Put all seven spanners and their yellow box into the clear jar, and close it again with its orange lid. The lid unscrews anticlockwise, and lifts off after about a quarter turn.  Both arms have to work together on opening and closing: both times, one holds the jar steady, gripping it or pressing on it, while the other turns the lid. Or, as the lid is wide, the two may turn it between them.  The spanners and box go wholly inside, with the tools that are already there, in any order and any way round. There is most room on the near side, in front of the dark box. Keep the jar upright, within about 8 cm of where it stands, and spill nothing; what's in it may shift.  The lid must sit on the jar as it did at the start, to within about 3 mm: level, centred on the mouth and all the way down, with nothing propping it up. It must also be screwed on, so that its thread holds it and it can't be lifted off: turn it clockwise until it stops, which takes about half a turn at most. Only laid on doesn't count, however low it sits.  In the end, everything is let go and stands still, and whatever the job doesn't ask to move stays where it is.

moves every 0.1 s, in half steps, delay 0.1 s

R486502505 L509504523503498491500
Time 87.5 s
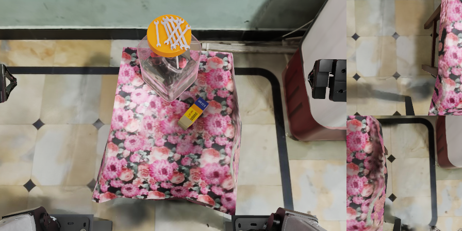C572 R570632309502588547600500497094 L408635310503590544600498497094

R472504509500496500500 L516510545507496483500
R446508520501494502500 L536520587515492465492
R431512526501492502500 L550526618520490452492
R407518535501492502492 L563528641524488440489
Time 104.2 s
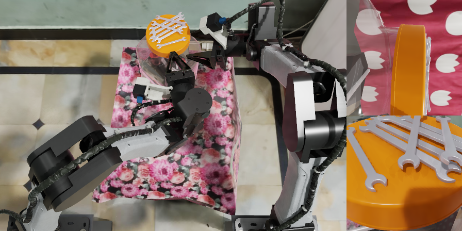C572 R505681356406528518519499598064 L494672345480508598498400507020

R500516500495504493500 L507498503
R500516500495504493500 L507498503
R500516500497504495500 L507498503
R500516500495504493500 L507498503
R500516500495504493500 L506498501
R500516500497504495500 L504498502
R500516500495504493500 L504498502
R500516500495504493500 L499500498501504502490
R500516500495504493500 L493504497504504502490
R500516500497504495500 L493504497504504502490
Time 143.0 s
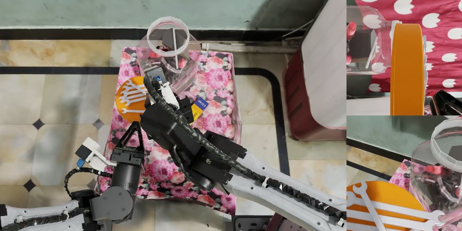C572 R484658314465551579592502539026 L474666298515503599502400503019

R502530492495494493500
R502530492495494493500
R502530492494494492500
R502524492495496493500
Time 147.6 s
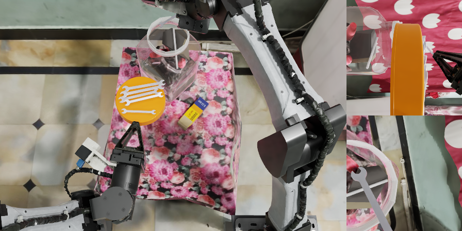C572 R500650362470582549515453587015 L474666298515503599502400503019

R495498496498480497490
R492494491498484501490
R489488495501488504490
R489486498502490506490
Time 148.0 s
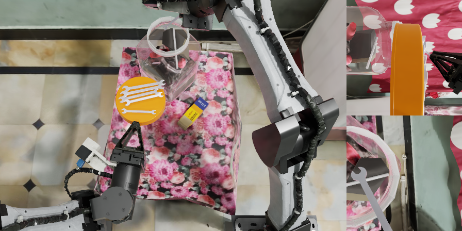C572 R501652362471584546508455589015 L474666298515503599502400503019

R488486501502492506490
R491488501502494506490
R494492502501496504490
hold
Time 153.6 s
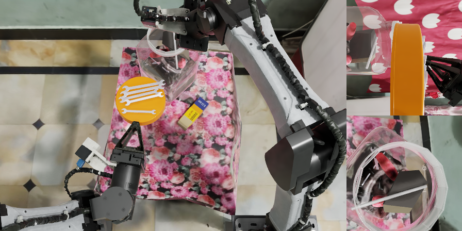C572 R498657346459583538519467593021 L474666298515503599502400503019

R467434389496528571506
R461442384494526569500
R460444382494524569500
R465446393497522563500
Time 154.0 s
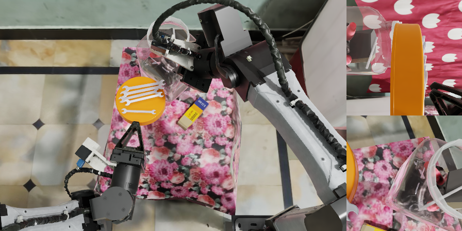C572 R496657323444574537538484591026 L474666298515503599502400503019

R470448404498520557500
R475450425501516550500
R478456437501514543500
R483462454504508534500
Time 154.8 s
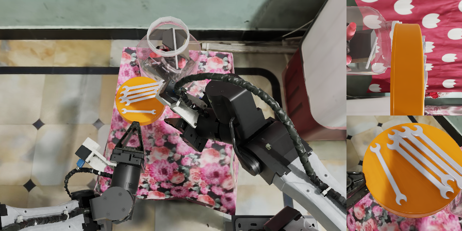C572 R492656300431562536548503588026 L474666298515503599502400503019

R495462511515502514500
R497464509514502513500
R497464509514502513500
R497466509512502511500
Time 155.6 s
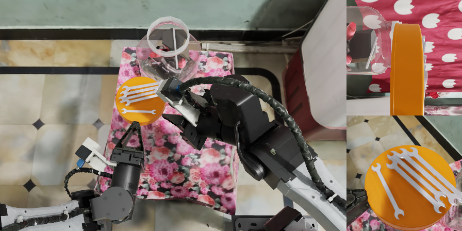C572 R491651301427555540549500587026 L474666298515503599502400503019

hold
R499504498
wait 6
R481502511503502505500
R462502522506504513500
R452512528505504511500
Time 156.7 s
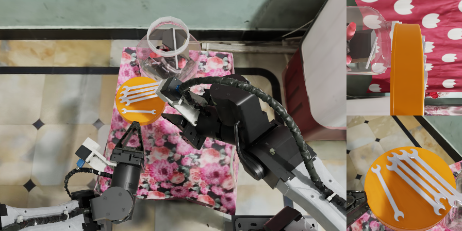C572 R489653302426554540549500587026 L474666298515503599502400503019

R449518528505502507500
R461516524503502505500
R474516518
R486514512504504502500
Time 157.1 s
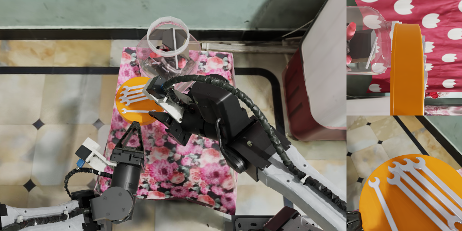C572 R483658305425554539547502588026 L474666298515503599502400503019

R492514506
R495512506
R496514505
R496512505501504502500
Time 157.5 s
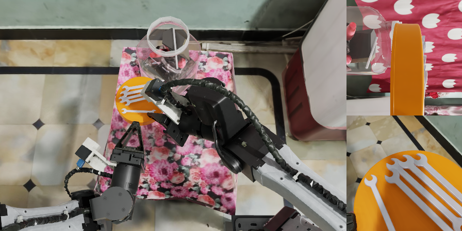C572 R483661305426554540548501588026 L474666298515503599502400503019

R496510505
R496508505500502500500
R497512502
R498510501
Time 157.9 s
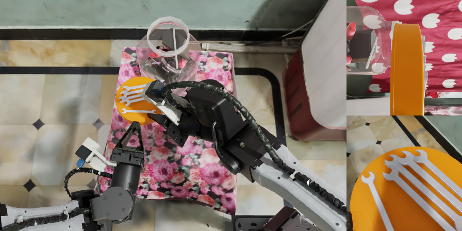C572 R482662305425553540548501588026 L474666298515503599502400503019

R500510500
R500510500
R500510500
R500510500
R502510499
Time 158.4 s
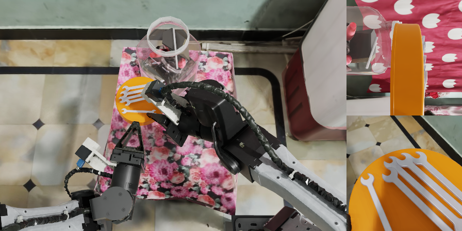C572 R482662305425552540548501588026 L474666298515503599502400503019

R502510499
R502510499
R501510497
R502508496
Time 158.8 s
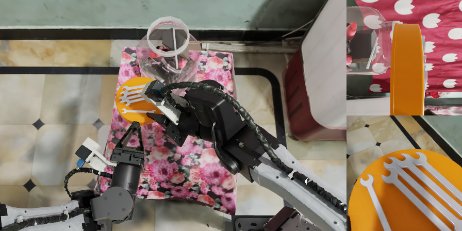C572 R482662305425552541548501588026 L474666298515503599503400503019

R502508496
R503508498
R503506498
R502506496
R503506498
R503506498
R503506498
R503506498
R503506498
R503506498
R503506498498500497474
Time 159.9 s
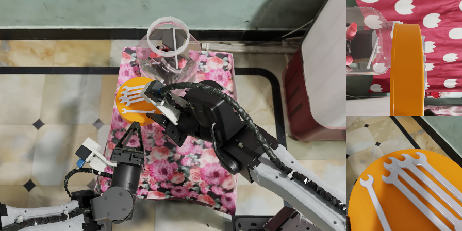C572 R482663305425552541548501588026 L474666298515503599503400503019

R502506499498500497474
R503506501498502497488
R503504501499502498488
R503504501499502498488
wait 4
R501498502
R501494502
R501484502
R501472502
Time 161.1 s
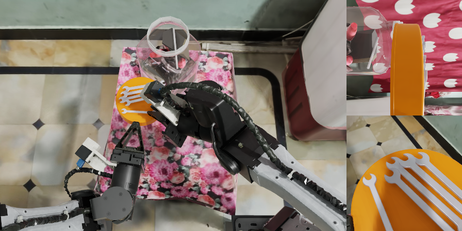C572 R482662305425553540548501588013 L474666298515503599503400503019

R501448502502500496490
R501426502503498493490
R502404506509494484490 L498504501
R499382513516488481490 L498508501497500507490
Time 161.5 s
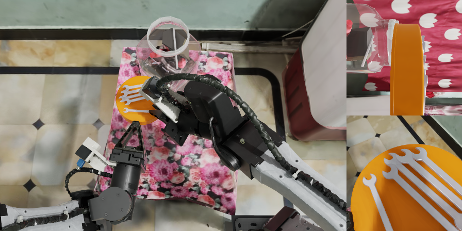C572 R484659305431562539550501587013 L474664298515501599498400502019

R500382539525480476490 L498512501497500509490
R506396561527476472490 L500512500497500509490
R520436593526476467490 L500512500497500509490
R532464617526476467490 L500510500497500507490
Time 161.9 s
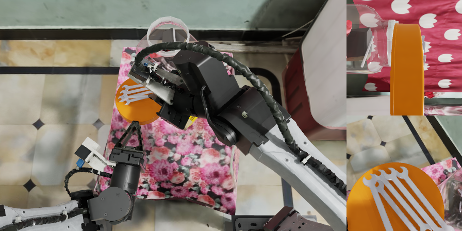C572 R485647313440571538542487590013 L474665298515502599500400502019

R537480628527474469490 L500506500
R533480633530472470490
R527474637532470473490
R526470640533470475490
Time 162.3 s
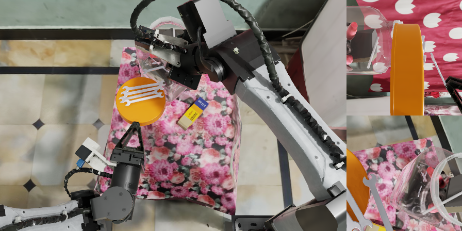C572 R493652333455582536530476592013 L474666298515504599503400503019

R523468632533472477490
R524470622531474478490
R517470602529478482490
R514468590527480486490
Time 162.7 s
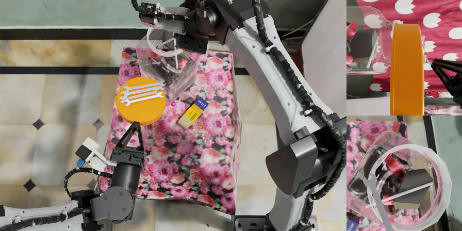C572 R498654351465586537516466593013 L474666298515504599503400503019

R511466573524484493490
R507464563522486497490
R502462545520490501490
R495460535519492506490
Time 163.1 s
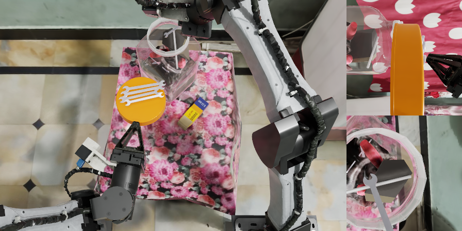C572 R501655358470588538508463592013 L474666298515504599503400503019

R491460526518494509490
R488456528518494512490
R489456530519496514490
R487456531519496514490
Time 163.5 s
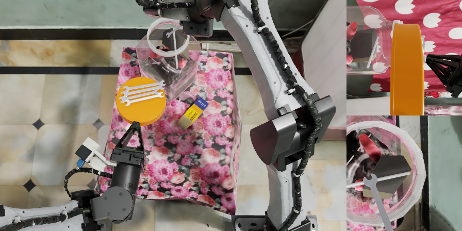C572 R501655358471588538506462592013 L474666298515504599503400503019

R488460528516496513490
R487464524515496511490
R487474516511498509490
R490492510506498505490
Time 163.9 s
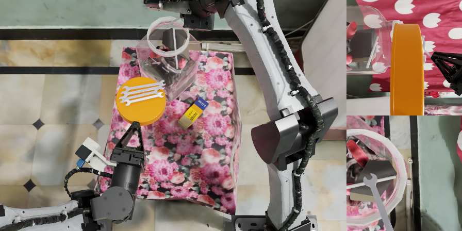C572 R500651361467584543506457590013 L474666298515504599502400503019

R495498503
hold
R502504496
R502506496
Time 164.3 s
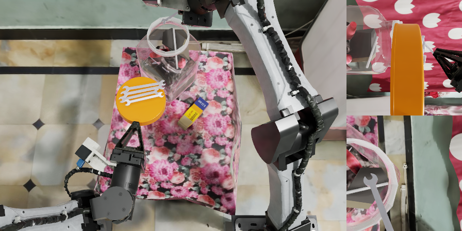C572 R499650362465583544507455589013 L474666298515504599502400503019

R502504496
R502498496
R502498496
R501496497
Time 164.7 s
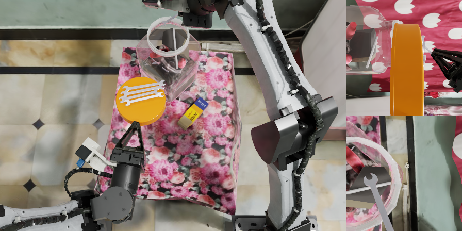C572 R499651362465583543506456590013 L474666298515503599502400503019

R502494499
R502492499
R502492499
R500506500500498493490
R500520500500496486490
R494544499499492477490
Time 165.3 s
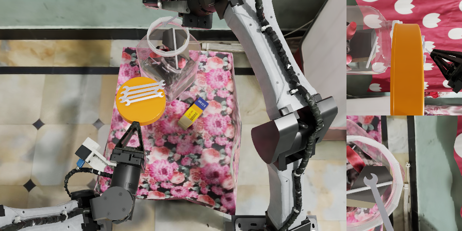C572 R500652362466584543505456590013 L474666298515503599502400503019

R491570501494488470490
R480592499492484467490
R476610500488484465490
R477612501488484465490
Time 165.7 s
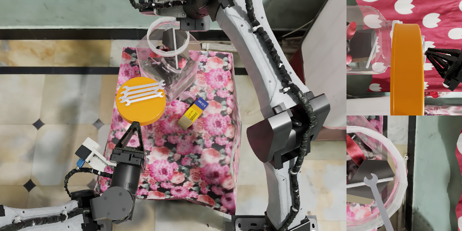C572 R498659362474587542495456589013 L474666298515503599502400503019

R481606501491484465490
R483594500493486468490
R483582500495486472490
R484576499495488475490
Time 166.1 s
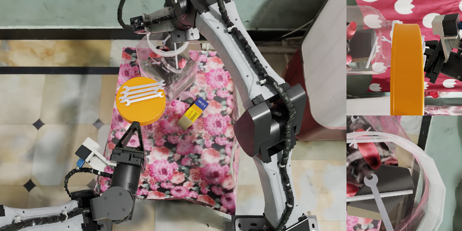C572 R495670362483591537482460590013 L474666298515503599502400503019

R486578500494490477490
R488572501494492480490
R490564500493492483490
R490556500494494485490
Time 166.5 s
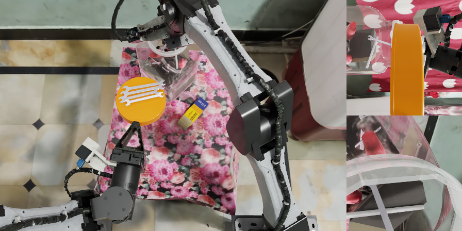C572 R493677362488593535476463589013 L474666298515503599502400503020

R489548498494494487490
R491538497496496491514
R493530497495498493508
R495528496495498493505
